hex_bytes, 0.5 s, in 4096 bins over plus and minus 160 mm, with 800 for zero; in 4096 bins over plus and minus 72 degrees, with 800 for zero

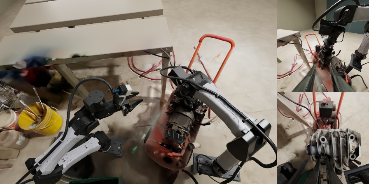R 186 679 359, 20 92 35, 88 -1 -47, 11. L -52 554 291, 90 17 40, 41 1 -91, 34. Camera 1343, -8 87 49, 100 9 0

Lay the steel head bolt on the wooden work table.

8477EA77A80780B802F18800800800800800800A36
